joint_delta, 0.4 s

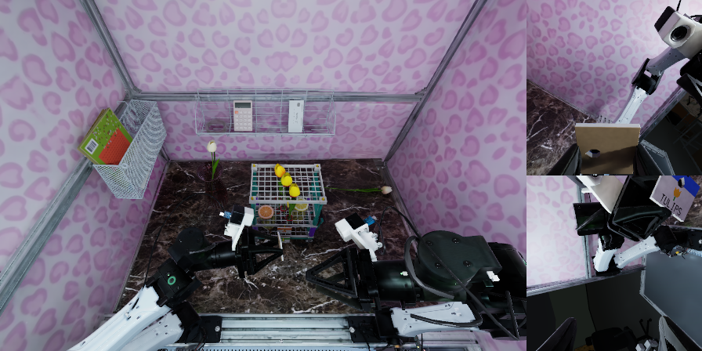R joints 86 63 103 -62 2 90, 25 -31 471, 8 92 -38, -4 -38 -92, 67. L joints -45 42 42 4 38 -32, 126 36 375, 12 -99 5, -86 -8 51, 41. Camera -81 59 886, 63 1 -77, 0 -100 -1

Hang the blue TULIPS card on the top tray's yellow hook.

R500500500500500500501 L441478465691546585495
